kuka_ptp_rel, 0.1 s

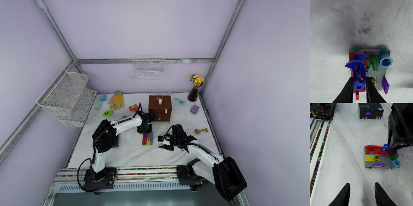R joints 25 63 25 -18 -41 -51, 169 -96 92, 10 78 -62, 99 -5 10, 40. L joints -47 119 91 -61 -2 -45, 272 15 56, 4 0 -100, -5 -100 -1, 20. Camera -109 -49 904, 63 -2 -78, -3 -100 0

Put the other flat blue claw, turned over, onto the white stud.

R: GRIP(39.6)
L: PTP_REL {A1 -0.01, A2 0.01, A3 -0.58, A4 0.70, A5 -0.06, A6 -0.40}
L: GRIP(13.2)
